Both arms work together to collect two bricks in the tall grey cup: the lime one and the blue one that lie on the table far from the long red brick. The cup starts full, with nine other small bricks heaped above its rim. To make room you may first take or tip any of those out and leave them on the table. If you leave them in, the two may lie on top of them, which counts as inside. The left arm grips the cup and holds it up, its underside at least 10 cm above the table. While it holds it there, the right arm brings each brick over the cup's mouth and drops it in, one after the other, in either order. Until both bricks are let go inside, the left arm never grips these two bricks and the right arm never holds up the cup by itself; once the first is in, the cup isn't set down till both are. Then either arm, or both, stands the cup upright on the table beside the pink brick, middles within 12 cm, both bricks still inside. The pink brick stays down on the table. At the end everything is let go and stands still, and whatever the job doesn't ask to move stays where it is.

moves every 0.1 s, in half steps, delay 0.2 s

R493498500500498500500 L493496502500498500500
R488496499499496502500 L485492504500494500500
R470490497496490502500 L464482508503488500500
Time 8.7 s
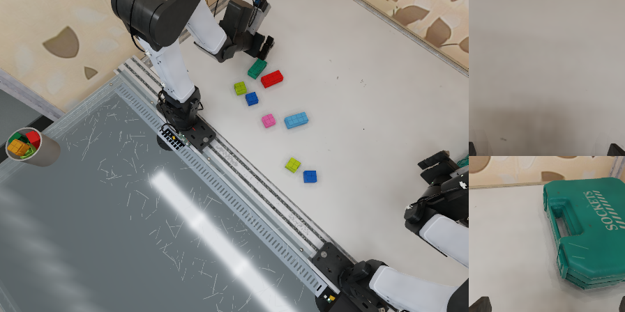C573 R641653289575539553559497419095 L521667401555558560578490439094

R455486497495484504500 L445472514506482499500
R431484496491474506500 L418458519508472499500
R415490494487468508500 L401454519507466500500
R394498491480462510500 L381452516509460502500
R383508490475458514500 L368454509506456502500
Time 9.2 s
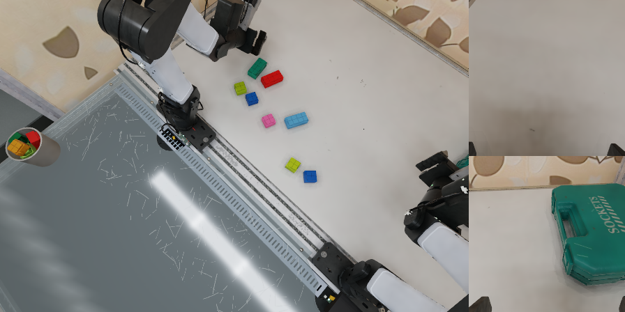C573 R633647288570539560566496425095 L511661404547555569585491448094

R375520487471456516500 L362462497504454505500
R373532480470456517500 L361466486501454506500
R371544476467456518500 L362474472500454507500
R370548473465456517500 L361482462497452508500
R372552472465456517500 L368490446492452507500
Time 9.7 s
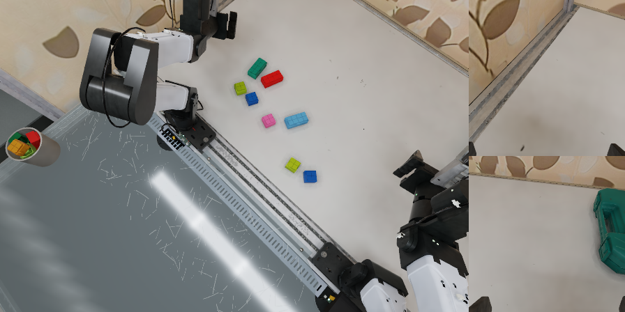C573 R611640288551544574584494446095 L483647406523546586597494478094

R374550471466458515500 L371494436490452507500
R382544472468460513500 L375498424488450506500
R385538474472462511500 L379498418486448505500
R392534474474466511500 L387498414488446503500
R398524476480468510500 L393494410489444502500
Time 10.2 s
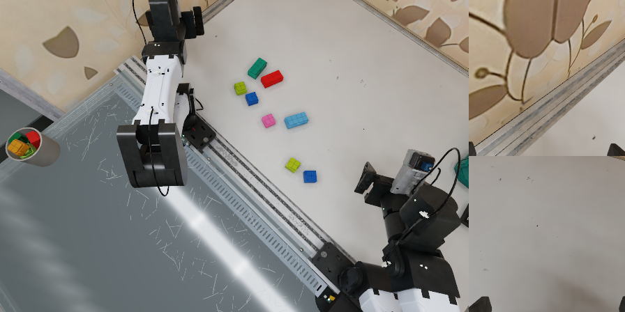C573 R585647285521559578597494478095 L455640396489542590599495515094

R410518480484474508500 L397488408492442501500
R418516483487478508500 L401488409492440501500
R427518488491484506500 L411490409494442501500
R434520491494490505500 L415490409494442501500
R449520495496498505500 L419488407499442502500
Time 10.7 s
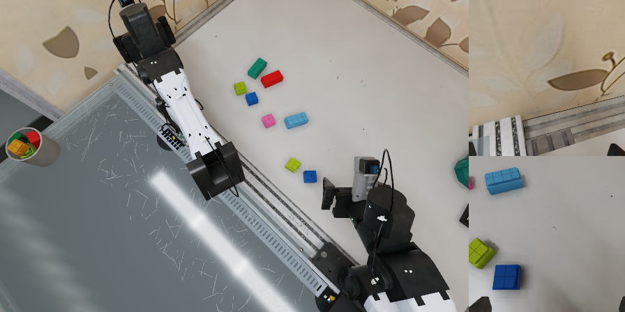C573 R563654281498569572600498505095 L431640378450546574582496557094

R460520500499502504500 L424484411500444503500
R476518502500508503500 L427484411501444506500
R482516504503508502500 L427484411501446506500
R489508504504510501500 L424492408501446506500
R494506505506508502500 L418498406501446508500
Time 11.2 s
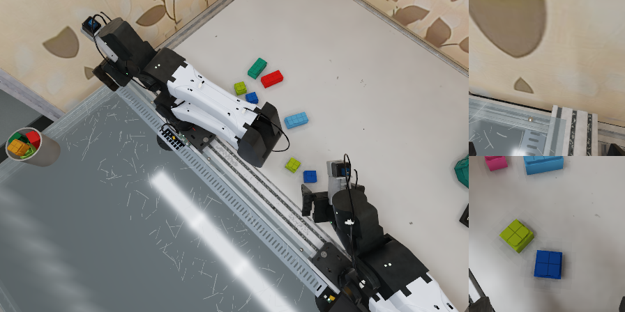C573 R553658279493572569599500511095 L413641357423549542546497589094

R501502506504508501500 L415506407500450513500
R505500504504508501500 L411512406501452516500
R505500504503506500500 L407512401500454520500
R504500501 L404506398499456524500
R504500501 L405496399497462530500
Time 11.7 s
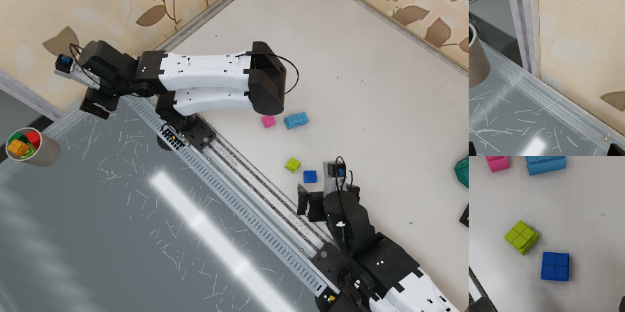C573 R552659280493571570600501509095 L398650335416553507507497600094

R504502501 L407484403495464534500
R504502501 L418468416494472538500
R504502501 L427458428491476538500
R504502501 L442450444493484537500
L454450458492488531500
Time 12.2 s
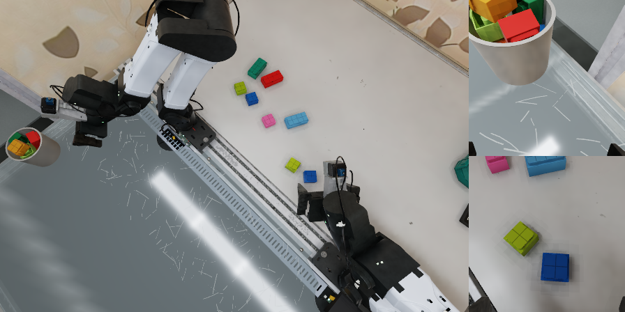C573 R552659280493571570600501509095 L386661317417554487482497598094

L468452473494492525500
L476456485494496521500
L481464488495498516500
L484470491498498513500
L488476493497498510500
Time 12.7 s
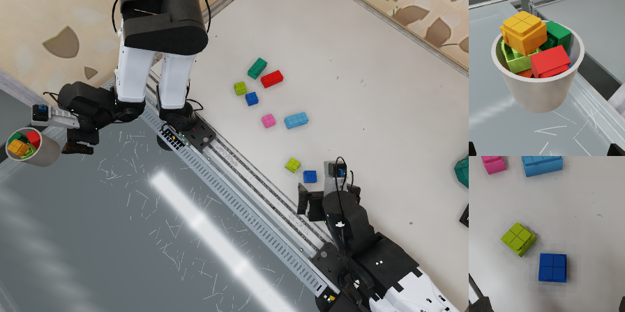C573 R553659280495571571600500507095 L381657312413545482478497598094

L489480494498498509500
L489480494498498509500
L489480494497498508500
L489482494498498506500
L491482496498498506500
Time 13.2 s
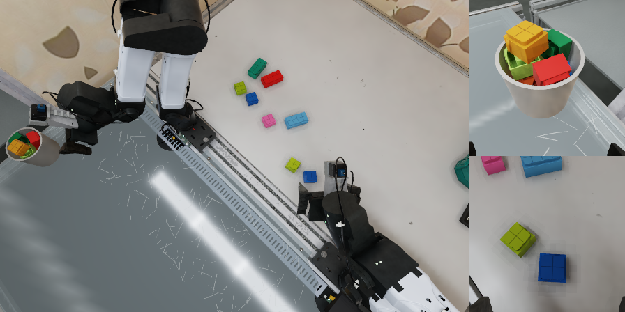C573 R553659280495570571600500507095 L381657312412544481478497598094

L489482494498498506500
L489482494498498506500
L490482493498498506500
L491482496498498506500
L491482496498500506500
L491482496498500506500
L491482496500500507500
L491482496500500507500
L491482496498498506500
L491482496498500506500
L490482497498500506500
L490482497500500507500
L490482497498500506500
L490482497498500506500
L490482497498500506500
R499506504500502500483 L484486495500500507500
R498512509500502500483 L478490493500500507500
R498526519500506500475 L463502490498500509500
R498536529502508501484 L448504486497500510500
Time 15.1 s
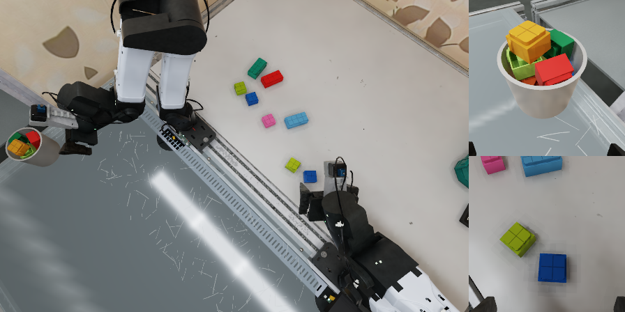C573 R553660280495571570600500507078 L381658312413545481477498597094

R498540536505510504488 L432506481498500513500
R496536542509510504500 L421498479496500519500
R497512540514510508500 L436482482494500521500
R495500541517508510500 L442478484494500521500
R496496539518508509500 L445478487496500519500
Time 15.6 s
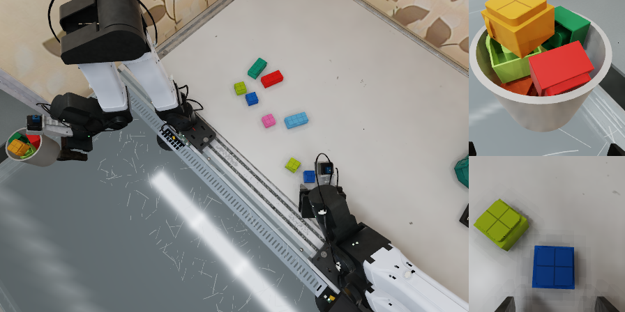C573 R552673282500576564600496505059 L372667309414547481477498597094

R498500529511506506500 L454484488496500515500
R500504523508506503500 L460492490497500510500
R502498524509506504500 L467492490498500509500
R504500518508504503500 L470492493498500509500
R506500512506504502500 L473496492498500506500
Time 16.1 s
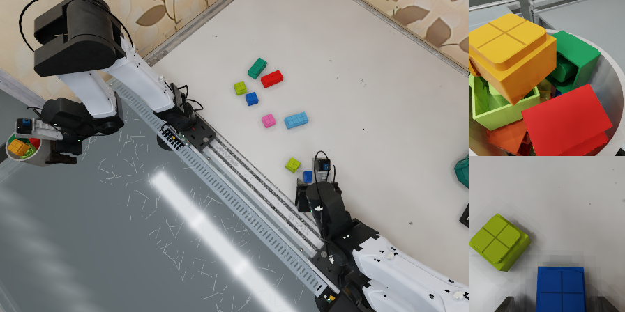C573 R551675286498573568600499504059 L364666308412542480477498597094

R507502508 L478496493498500506500
R505502506 L475496494
R506502505 L475496494
R508502503 L475498494
R509502502 L479496494
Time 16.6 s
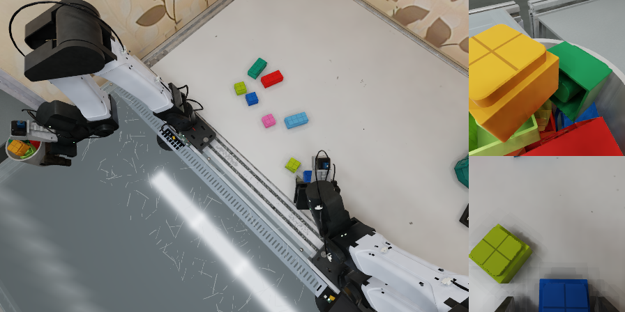C573 R551675288498571570600500503059 L361667307411542480477497597094

R509502502 L484496495
R509502502 L486494495
R509502502 L488494496
R507502500 L490494497
R506502499498502499460 L492494497499500504460
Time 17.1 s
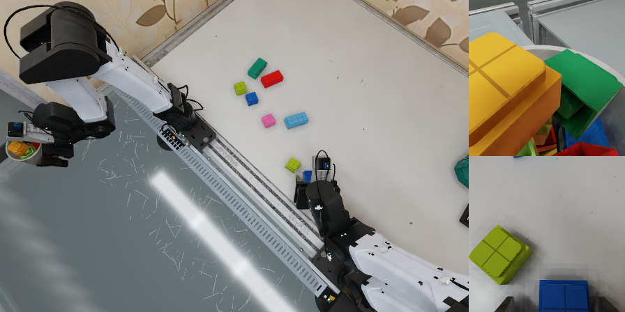C573 R551675288498571571600500502059 L359668306411541480477497597094

R503502500498500499460 L492494497499500504460
R503502500498500499461 L492494497499500504460
R503502500498500499470 L492496497499500504460
R501502498498500499470 L492494497499500504460
R501502498498500499470 L494494498
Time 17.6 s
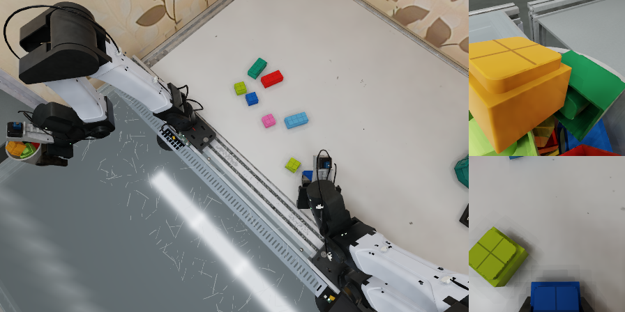C573 R552675288499571571600500502031 L359668306411541480477498597088

L494496498
L494496498
L494496498
L494496498
L494496498
L496496499
L498496499
L498496499
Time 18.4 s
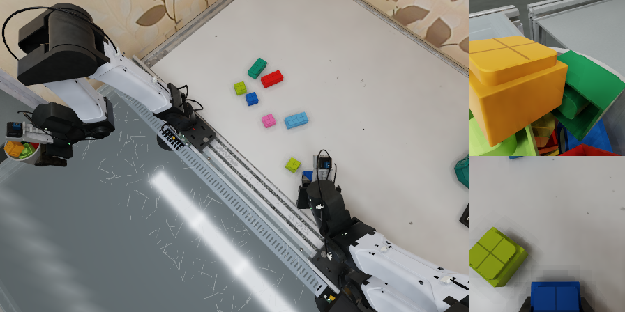C573 R552675288499571571600500502031 L358668306411540480477498597088

L498496499
L498496499
L498496499
L498496499
L498496499
L498496499
L498496499
L498496499
L498496499
L498496499
L498496499
hold
L499496502
L499496502
hold
L499496502
L499496502
R503488500 L498488499
R503476500500496500490 L500480497500502503490
R503440502500488500490 L503460490507508508490
R499406512505480504490 L506438479509514512490
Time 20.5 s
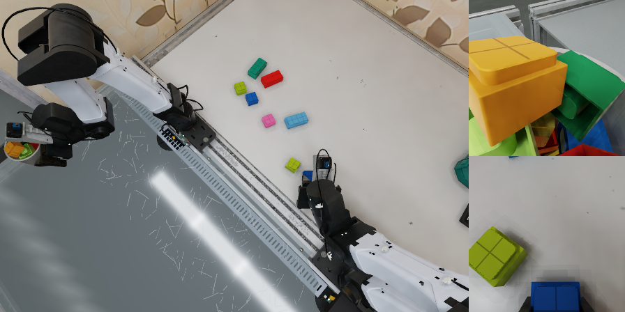C573 R553675287500572569600498502031 L358668306411540480477497597088

R493386522508472506490 L508434473511520516490
R491394518505466504490 L510444477512524517490
R493412510497460500490 L509462484513528512490
R489440502497466500490 L507474498508526509490
R487432508500464503490 L504472498507526510490
